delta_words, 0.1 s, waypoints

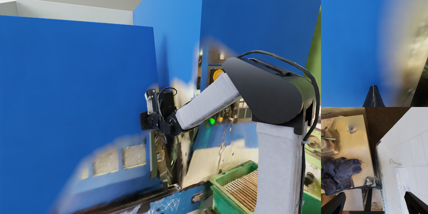R 646 123 -388, 47 88 10, 24 -2 -97, 92. L -55 230 620, -38 23 90, 92 0 39, 0. Camera 450, 0 28 96, 100 0 0

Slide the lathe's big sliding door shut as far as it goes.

R right 0 L right 24 down 25 away 26 tipnear 2 cw 5 tipright 2
